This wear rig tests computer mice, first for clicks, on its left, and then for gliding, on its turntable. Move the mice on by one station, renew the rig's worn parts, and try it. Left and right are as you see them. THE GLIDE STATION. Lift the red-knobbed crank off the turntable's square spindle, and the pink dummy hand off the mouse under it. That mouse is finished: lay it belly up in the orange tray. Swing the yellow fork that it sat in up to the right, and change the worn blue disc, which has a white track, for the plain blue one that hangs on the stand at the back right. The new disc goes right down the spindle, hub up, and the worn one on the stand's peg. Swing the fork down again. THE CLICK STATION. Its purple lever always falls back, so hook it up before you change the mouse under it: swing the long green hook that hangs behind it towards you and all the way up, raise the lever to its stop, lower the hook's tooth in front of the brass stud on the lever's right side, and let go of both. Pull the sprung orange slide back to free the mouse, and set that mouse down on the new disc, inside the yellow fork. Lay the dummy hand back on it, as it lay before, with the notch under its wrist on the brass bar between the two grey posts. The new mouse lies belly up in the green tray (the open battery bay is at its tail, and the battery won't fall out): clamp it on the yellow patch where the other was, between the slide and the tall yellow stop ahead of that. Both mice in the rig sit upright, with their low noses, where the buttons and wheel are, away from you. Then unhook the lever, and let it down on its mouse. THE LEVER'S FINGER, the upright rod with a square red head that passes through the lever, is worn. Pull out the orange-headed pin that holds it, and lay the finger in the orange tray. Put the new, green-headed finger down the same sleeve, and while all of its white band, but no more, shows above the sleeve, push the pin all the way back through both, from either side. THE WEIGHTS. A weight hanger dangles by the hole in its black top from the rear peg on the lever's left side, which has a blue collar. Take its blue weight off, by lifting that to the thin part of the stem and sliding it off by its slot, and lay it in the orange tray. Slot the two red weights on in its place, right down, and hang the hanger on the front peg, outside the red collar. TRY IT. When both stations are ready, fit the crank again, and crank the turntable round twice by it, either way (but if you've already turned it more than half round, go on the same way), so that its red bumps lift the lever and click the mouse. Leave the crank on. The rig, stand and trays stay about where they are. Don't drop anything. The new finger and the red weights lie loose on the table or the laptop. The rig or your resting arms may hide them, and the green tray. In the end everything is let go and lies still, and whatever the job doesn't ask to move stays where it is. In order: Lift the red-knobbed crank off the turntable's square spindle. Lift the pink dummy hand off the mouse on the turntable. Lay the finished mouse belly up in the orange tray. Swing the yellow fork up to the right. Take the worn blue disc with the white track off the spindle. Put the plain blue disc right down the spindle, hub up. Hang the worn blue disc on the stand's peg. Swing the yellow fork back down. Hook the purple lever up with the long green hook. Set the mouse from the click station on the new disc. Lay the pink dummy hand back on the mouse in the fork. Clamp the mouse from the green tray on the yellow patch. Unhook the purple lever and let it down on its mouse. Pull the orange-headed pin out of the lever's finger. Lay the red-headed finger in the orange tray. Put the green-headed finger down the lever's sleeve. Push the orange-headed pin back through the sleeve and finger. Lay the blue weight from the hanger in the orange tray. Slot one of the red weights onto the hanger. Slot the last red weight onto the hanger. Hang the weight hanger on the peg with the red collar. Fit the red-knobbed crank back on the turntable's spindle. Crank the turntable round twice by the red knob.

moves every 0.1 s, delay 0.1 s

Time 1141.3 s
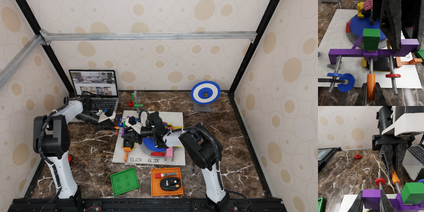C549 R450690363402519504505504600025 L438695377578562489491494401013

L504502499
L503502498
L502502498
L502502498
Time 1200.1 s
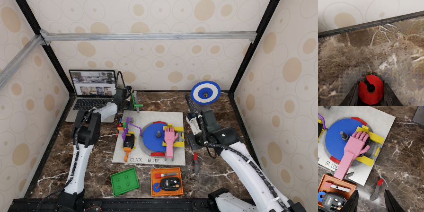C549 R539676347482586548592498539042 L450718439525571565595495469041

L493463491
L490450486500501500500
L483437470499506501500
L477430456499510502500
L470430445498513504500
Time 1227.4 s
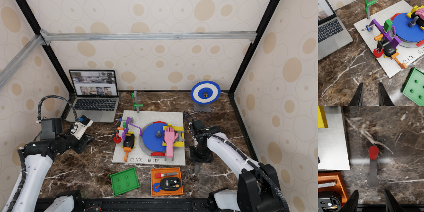C549 R548706330501600499600499499042 L420673347543573553579497439024

R502502493496501500500 L508503495501505497500
R502502493496501500500 L509503495501505497500
R501502493497501499500 L509503495501505497500
R501502493497501499500 L508503495501505497500
R501502493497501499500 L507503495501505497500
R502502493497501499500 L508503495501505497500
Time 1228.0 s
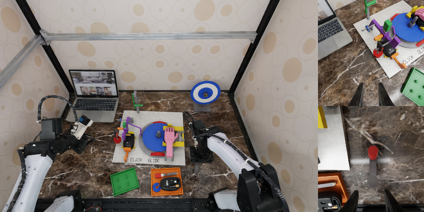C549 R548706330501600499600499498042 L420673347543573553579497439024

R502502493497501499500 L508503495501505497500
R502502493497500500500 L508503495501505497500
R502502494497500500500 L508503495500505497500
R502502494497500500500 L508503495500505497500
R501502494497499499500 L508503495501505497500
R501502494497499499500 L508503495501505497500
R501502494497499499500 L508503495500505497500
R502502494497500500500 L508503495501505497500
R502502494497500500500 L508503495501505497500
R502502495 L508503495501505497500
R501501495 L508503495500505497500
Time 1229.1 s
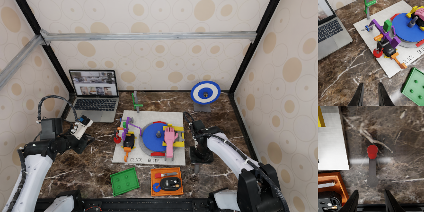C549 R548706330501600499600499497042 L420673347543573553579497439024

R501509495 L508503495500505497500
R501516495 L507503496501504497500
R500521495499499500500 L506503496500504497500
R499520499 L506503496500504497500
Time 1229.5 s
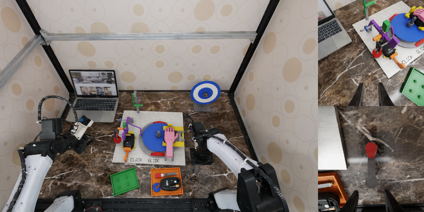C549 R548709328502600497600498497042 L420674347545572553578497438024

R498516502 L505502496501504498500
R498510504 L506502496501504498500
R499509504 L505503496500503498500
R499509503 L505503496500503498500
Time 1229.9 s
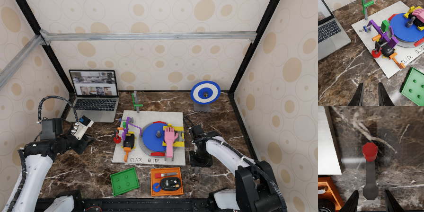C549 R548713328502600497600498497042 L420674347545572552578497437024

R499511501 L505502496500503498500
R499511500501499501500 L505502496500503498500
R499511501 L505502496500503498500
R499507501 L505502496500503498500
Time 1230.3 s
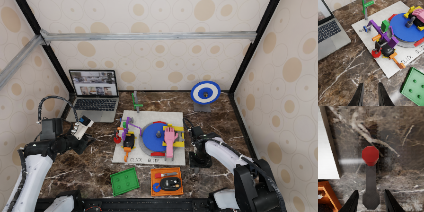C549 R548717328501600498600498497042 L420674347545572552578497437024

R499504502 L505502496500503498500
R499502501 L505503497500503498500
R499502500 L504502497
R499502499 L502501499
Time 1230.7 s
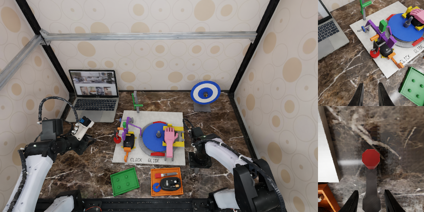C549 R548717328501600499600499497042 L421674346547572551577496436024

R499502499
R500502499
R500502499
R500502499
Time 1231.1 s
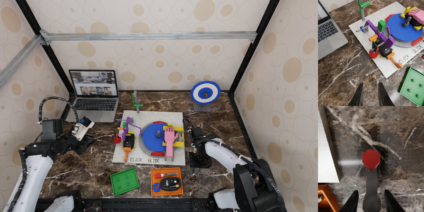C549 R548717328501600499600499497042 L422674346548571551576495435024

R500501499
R500501499
R500501499
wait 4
R500501499499499500460
R500501499500499500460
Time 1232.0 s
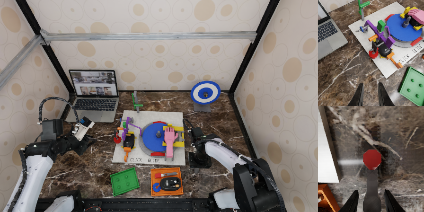C549 R548718328501600499600499498031 L422674346548571551576495435024

R500500500500499500479
R500500499500500500479
R500500500500500500478
R500485499
R500469499
R496456503501496501490
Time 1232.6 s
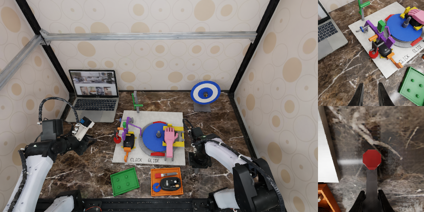C549 R548717328501600497600499498022 L422674346548571551576495435024

R492447509504493503490
R482449516507484505490
R475453518508477507490
R466454523510469509490
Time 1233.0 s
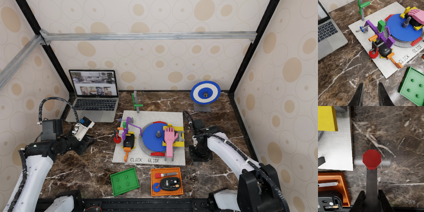C549 R545704333498600503600502506022 L422674346548571551576495435024

R462452528512465511490
R458454531513463512490
R457456532514461512490
R454461533515459513490
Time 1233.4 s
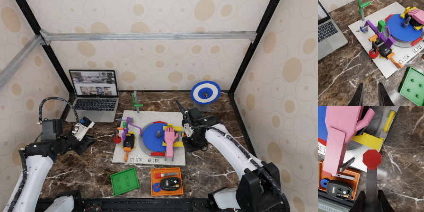C549 R535691342486598511592509538022 L422674346548571551576495435024

R453465534516458514490
R450472536517456515490
R448476538518455516490
R446482539519455517490
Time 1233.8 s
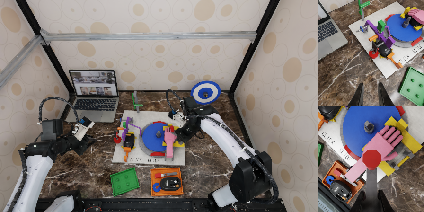C549 R523685353470595513570512570022 L422674346548571551576495435024

R444486539520455518490
R446488537521456518490
R447488536521458519490
R454490530518464517490
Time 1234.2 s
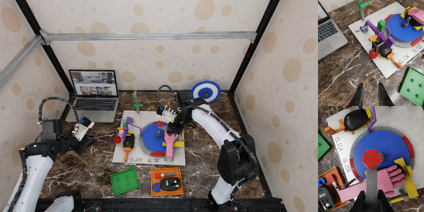C549 R510686365454588508535509593022 L422674346548571551576495435024

R460492524516470515490
R471499514512479512490
R478505508509486510490
R483510505507491509490
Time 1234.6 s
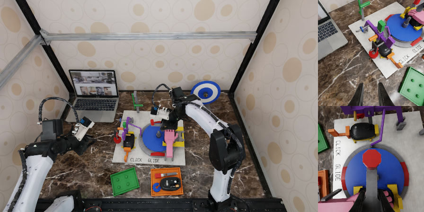C549 R502689373445583504510501600022 L422674346548571551576495435024

R486517502504494507490
R487512502503496506490
R488502503503497506490
R488493504504497506490
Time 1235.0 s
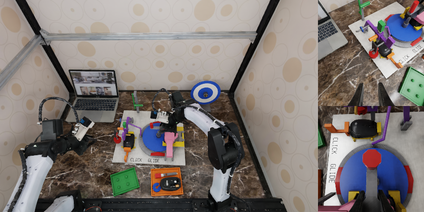C549 R501696373443582503506500600022 L422674346548571551576495435024

R488491503503497506490
R488491503503497506490
R488491503503498506490
R488491503503498506490
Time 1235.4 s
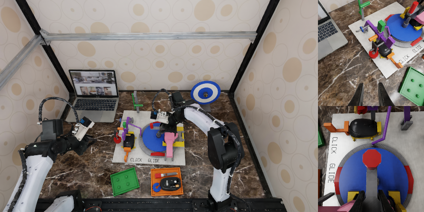C549 R501696373443582504505499600022 L422674346548571551576495435024

R488491503503498506490
R488491503503498506490
R488491503503498506490
R488491503503498506490
R488491503503498506490
R488491504503498506490
R489491503503498506490
R489491503503498506490
R489491504503498506490
R489491503503498506490
R489492503503498505490
R489491503503498506490
R487491503503498506490
R485491503504498506490
R485491503504498506490
R486491503504498506490
R486491503504498506490
R486491503504498506490
R486491503504498506490
R486491503504498506490
R486491503504498506490
R486491503504498506490
R486491503504498506490
R486491503504498506490
R486491503504498506490
R486491503504498506490
R486491503504498506490
R485491503504497507490
R485491503504497507490
R485491503504497507490
R485491503504497507490
R485491503504497507490
R485491503504497507490
R485491503504497507490
R485491503504497507490
R485491503504497507490
R485491503504497507490
R485491503504497507490
R485491503504497507490
R485491503504497507490
R485491503504497507490
R485491503504497507490
R485491503504497507490
R485491503503498506490
R485491503503498506490
R485491503503498507490
R485491503503497507490
R485491503503497507490
R485491503503497506490
R485491503503497507490
R485491503503497507490
R485491503503497507490
R485491503503497507490
R485491503503497507490
R485491503503497506490
R485491503503497506490
R485491503503497507490
R492492502502498504490
R499493501501499502490
R501488500500500501490
R503482500
R501473500
R500465500
R495471499501499502490
R491481496501498503490
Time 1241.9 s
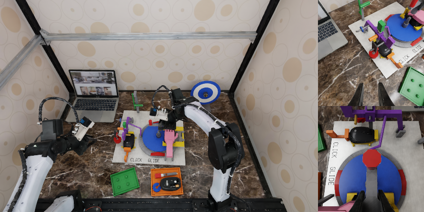C549 R499690375440580506504496600022 L422674346548571551576495435024

R494491493
R498493495
R504495497
R506501498499502498490
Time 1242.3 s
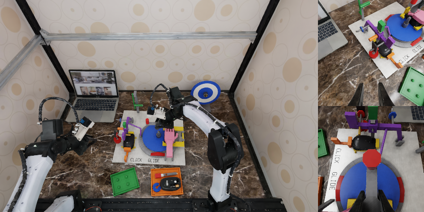C549 R495688374436577505501495600022 L422674346548571551576495435024

R507506498499502498490
R507510497498502498490
R508508496498502497490
R508506497498502497490
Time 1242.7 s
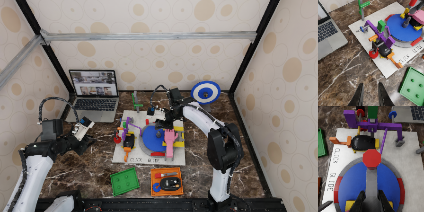C549 R494690374436577505501494600022 L422674346548571551576495435024

R508507498498502497490
R508509497498502497490
R508511496498502497490
R508511497497502497490
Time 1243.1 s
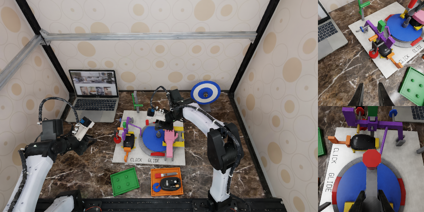C549 R494691374436576505501494600022 L422674346548571551576495435024

R508507497498502497490
R507504498498502497490
R508504497497502497490
R508503497497502496490
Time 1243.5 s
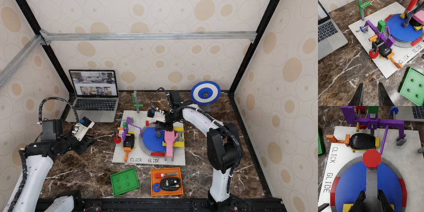C549 R494693375435576506501493600022 L422674346548571551576495435024

R508503497497502496490
R509503497497502496490
R508503496497502496490
R508503496497502496490
R509503497497502496490
R509503497497502496490
R509503496497502496490
R508503496497502496490
R508503496497502496490
R509503497497502496490
R508503496497502496490
R508503497497502496490
R509503497497502496490
R509503496497502496490
R509503496497502496490
R509503497497502496490
R509503497497502496490
R508503496497502496490
R508503497497502496490
R509503497497502496490
R509503496497502496490
R509503497497502496490
R508503497497502496490
R508504496497502496490
R509503496497502496490
R509503497497502496490
R512505495496503495490
R515506494495504493490
R517507493494505492490
R517506493494505493490
R516506494494505493490
R513505496496504494490
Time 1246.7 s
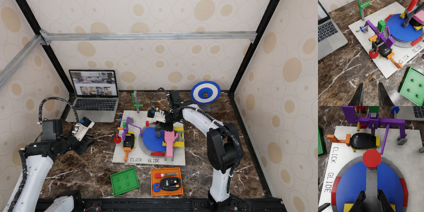C549 R494693374435576505501494600022 L422674346548571551576495435024

R509503497497503495490
R507502498498502497490
R507501499499502497490
R507502499498502497490
R508502498498502496490
R508503497497502496490
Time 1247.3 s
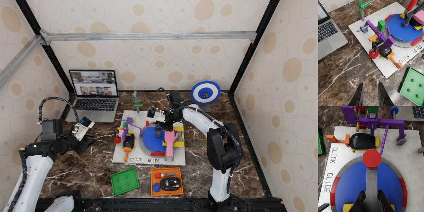C549 R494693374435576506501494600022 L422674346548571551576495435024

R508503497497502496490
R508503497497502496490
R508503497497502496490
R508503497497502496490
R508502497497502496490
R508502498498502497490
R506501500499502497490
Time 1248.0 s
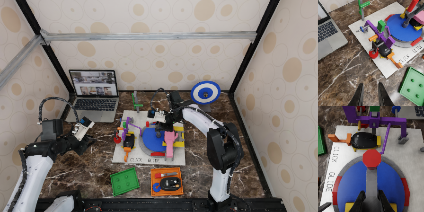C549 R495693373436577504501496600022 L422674346548571551576495435024

R505500501
R505500501
R505500502
R505500502
R505500502
R505500502
R505500502
R505500502
R504500502
R503499502
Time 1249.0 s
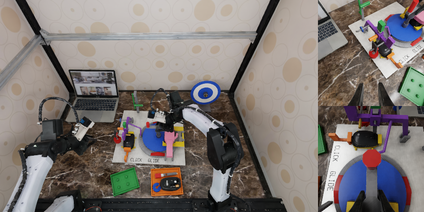C549 R495694373437578504501496600022 L422674346548571551576495435024

R501498502
R501498501
R500497501
R500497502
R500497502
R502499503
R504500504
R503500503
R503500503
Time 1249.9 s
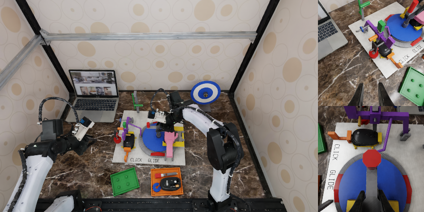C549 R496694373438578504502497600022 L422674346548571551576495435024

R502500502
R501500502
R501500502
R501500502
R501500502
R501500502
R501500502
R501500502
R501500502
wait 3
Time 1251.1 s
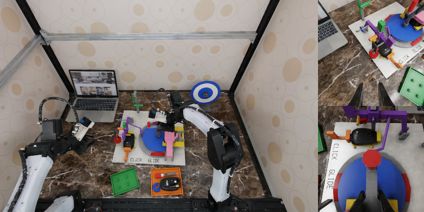C549 R497694373438578504503497600022 L422674346548571551576495435024

hold
R500503501
R500505501499500500490
R500508501
R500511501498500499490
R499513501
R499514500497500499490
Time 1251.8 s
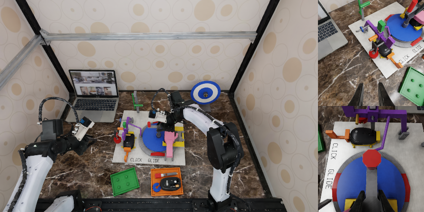C549 R497695374438578504503497600022 L422674346548571551576495435024

R499513500
R500513500
R500514499
R500516499
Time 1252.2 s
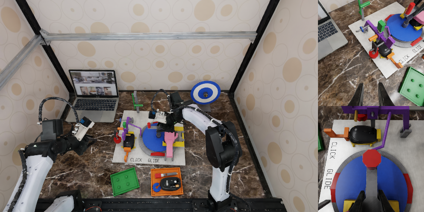C549 R497697374439579503503498600022 L422674346548571551576495435024

R500518500
R500518500
R500514500
R500510500
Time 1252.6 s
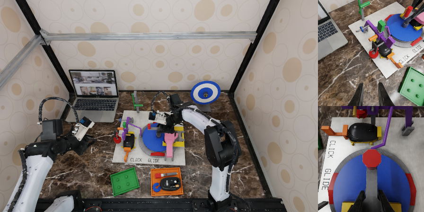C549 R497700374439579503503499600022 L422674346548571551576495435024

R500508500
R500508500
R500508500
R500507500
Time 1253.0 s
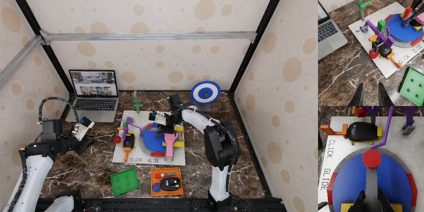C549 R497701374439579503503499600022 L422674346548571551576495435024

R500505500
R500505499
R500504499
R500504500
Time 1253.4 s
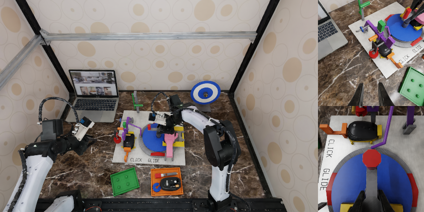C549 R497702374439579503503499600022 L422674346548571551576495435024

R500503500
R500503500
R500503500
R500503500
R500503499
R500502499
R500502500
R500502500
R500502500
R500502500
R500502500
R500502500
R500502499
R500502499
R500502500
R500502500500500500522
R500502500500500500522
R500502499500500500520
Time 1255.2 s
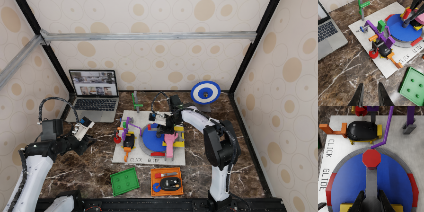C549 R497702374438579503503498600033 L422674346548571551576495435024

R501503496
R502503495
R502502494497500499500
R502502494497500499500
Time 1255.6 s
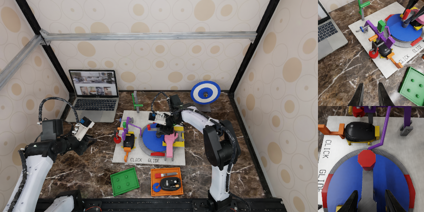C549 R496702375438578505503496600043 L422674346548571551576495435024

R511491494497500498500
R519479493497500498500
R521471492497503498500
R517462492498506499500
R504459489499512498500
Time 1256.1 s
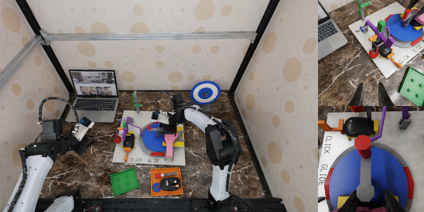C549 R501701376439579504505499600043 L422674346548571551576495435024

R495460488498519497500
R489463489497526495500
R485467488496531494500
R486470489496535494500
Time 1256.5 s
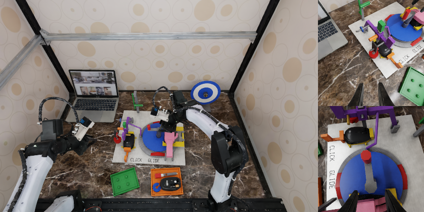C549 R499691373442581512520499598043 L422674346548571551576495435024

R489471492496538494500
R491469494497540494500
R492466496497542494500
R493471500499537495500
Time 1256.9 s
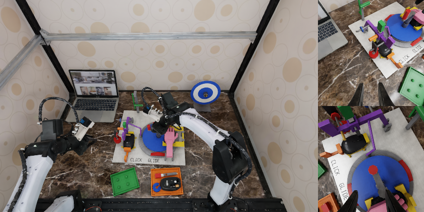C549 R493686369454585524548501588043 L422674346548571551576495435024

R495480502500532495500
R499502506499524496500
R499519510499517496500
R497527513499511497500
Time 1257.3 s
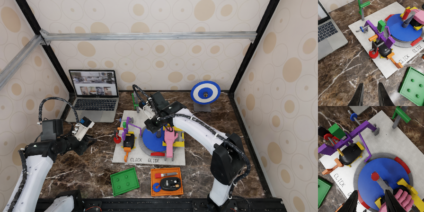C549 R489682370463587534568500574043 L422674346548571551576495435024

R494528513501507498500
R492524512501504499500
R492520512502503499500
R494510509503503500500
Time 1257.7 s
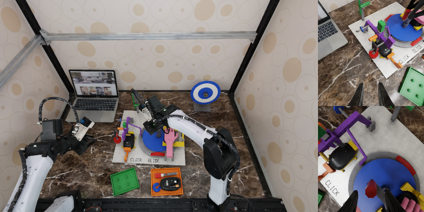C549 R488692373467588533571500570043 L422674346548571551576495435024

R497503505503503500500
R500498501502503499500
R500497500502503499500
R501497500502502499500
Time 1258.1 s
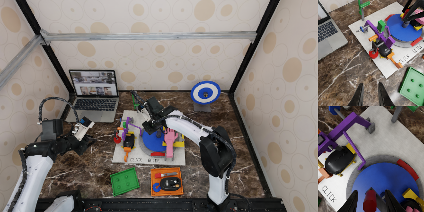C549 R486694375466588534572500570043 L422674346548571551576495435024

R501497500501502499500
R501498499501502498500
R502498498501502498500
R502498498501502498500
R502498499501502498500
R502498499501502498500
R501498498501502498500
R502498498501502498500
R502498498501502498500
R502498499501502498500
R502498498501502498500
R502498498501502498500
R501498498501502498500
R502498498501502498500
R502498499501502498500
R502498499501502498500
R502498498501502498500
R501498498501502498500
R502498498501502498500
R502498499501502498500
R502498499501502498495
R501498498501502498495
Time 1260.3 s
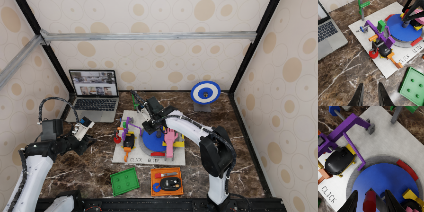C549 R486694375466587535572500570043 L422674346548571551576495435024

R501498498501502498490
R502498499501502498490
R502498499501502498490
R502498499501502498490
